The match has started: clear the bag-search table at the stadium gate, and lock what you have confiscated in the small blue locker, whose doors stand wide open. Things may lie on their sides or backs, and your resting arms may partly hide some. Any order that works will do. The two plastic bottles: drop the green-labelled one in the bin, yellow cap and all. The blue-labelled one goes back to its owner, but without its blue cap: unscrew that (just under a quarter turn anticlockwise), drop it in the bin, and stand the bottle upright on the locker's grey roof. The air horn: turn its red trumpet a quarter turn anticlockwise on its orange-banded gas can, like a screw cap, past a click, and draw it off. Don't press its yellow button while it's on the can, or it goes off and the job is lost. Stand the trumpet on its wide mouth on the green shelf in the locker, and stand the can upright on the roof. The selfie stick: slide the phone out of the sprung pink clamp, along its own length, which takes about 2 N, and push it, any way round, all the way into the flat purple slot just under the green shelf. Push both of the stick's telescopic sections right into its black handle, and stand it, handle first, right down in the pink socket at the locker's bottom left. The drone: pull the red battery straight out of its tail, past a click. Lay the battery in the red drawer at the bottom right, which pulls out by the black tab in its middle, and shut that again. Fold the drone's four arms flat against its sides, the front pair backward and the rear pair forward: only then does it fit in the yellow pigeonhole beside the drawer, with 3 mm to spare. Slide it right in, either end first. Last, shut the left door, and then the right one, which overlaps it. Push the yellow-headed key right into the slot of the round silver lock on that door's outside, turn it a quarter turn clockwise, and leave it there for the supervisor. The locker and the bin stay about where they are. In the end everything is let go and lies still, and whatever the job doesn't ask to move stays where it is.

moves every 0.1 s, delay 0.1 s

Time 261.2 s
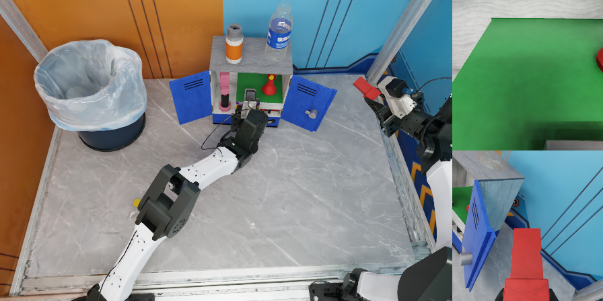C562 R587642359453529584572458555027 L516695394504529595600500496033

L500502461500501500500
L514495459503502500500
L527493464505502499500
L531491471506502498500
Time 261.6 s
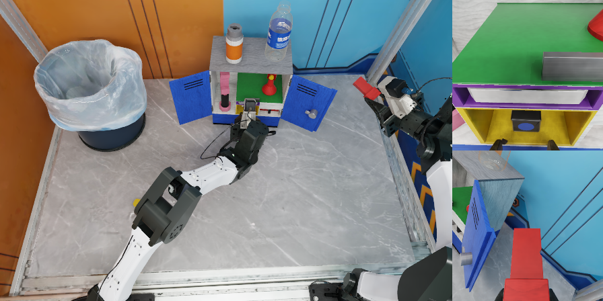C562 R587642359453529584572458555027 L517697385503528596600500497033

L527490481506501498500
L520495490505500499500
L517499496504500500500
L514502498503500500500
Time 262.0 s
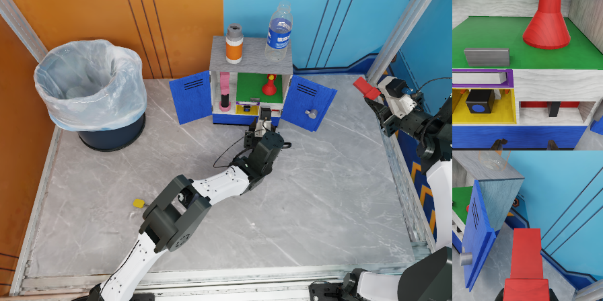C562 R587642359453529584572458555027 L527693379507522597600498494033

L512505497
L512504496502500501500
L514503495
L515503494
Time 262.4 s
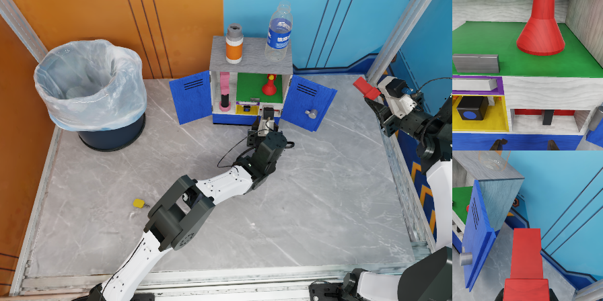C562 R587642359453529584572458555027 L529693381505519598600498495033

L515504494501502501500
L511505494
L508507495
L506507495
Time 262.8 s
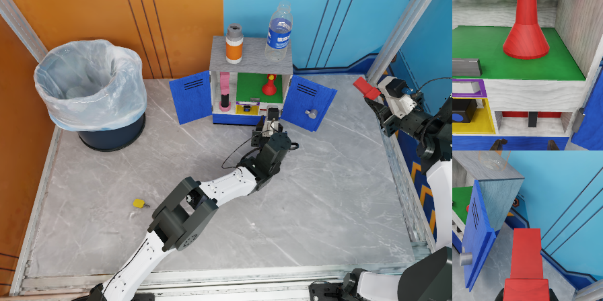C562 R587642359453529584572458555027 L532693380506517598600498495033

L505505495
L505505495
L505505495
L505505496
L503504497
